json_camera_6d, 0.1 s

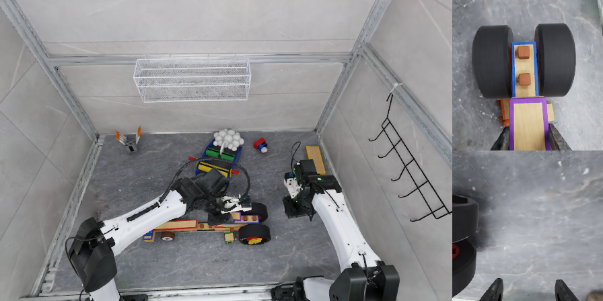R 236 214 813, -4 49 87, 98 -15 13, 45. L 16 223 787, 53 51 68, 2 79 -61, 31. Camera 912, 2 -61 -79
{"right": {"position": [0.236, 0.214, 0.813], "rotation": [-0.197, -0.855, 0.479, 0.980, -0.154, 0.128], "gripper": 0.045}, "left": {"position": [0.016, 0.223, 0.787], "rotation": [0.848, -0.337, -0.408, 0.024, 0.795, -0.607], "gripper": 0.031}}

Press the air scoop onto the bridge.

{"right": {"position": [0.236, 0.214, 0.813], "rotation": [-0.197, -0.856, 0.478, 0.980, -0.154, 0.128], "gripper": 0.045}, "left": {"position": [0.016, 0.226, 0.795], "rotation": [0.850, -0.336, -0.406, 0.023, 0.793, -0.609], "gripper": 0.000}}
